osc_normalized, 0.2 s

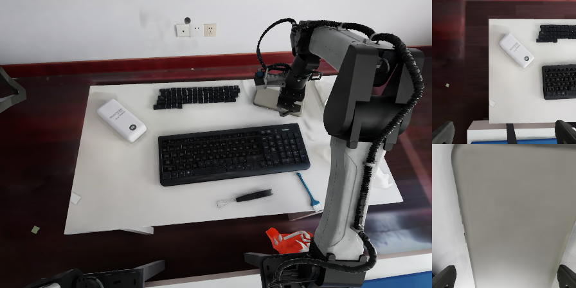R 469 -290 20, -2 -1 -100, 94 -34 -1, 94. L 276 274 351, 48 -2 -88, 0 -100 2, 94. Camera 72 -9 599, 41 -8 -91, -9 -100 4

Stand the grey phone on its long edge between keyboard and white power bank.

[0.002, 0.001, -0.041, 0.011, 0.018, 0.000, -1.00, 0.000, 0.000, 0.000, 0.000, 0.000, 0.000, -1.00]
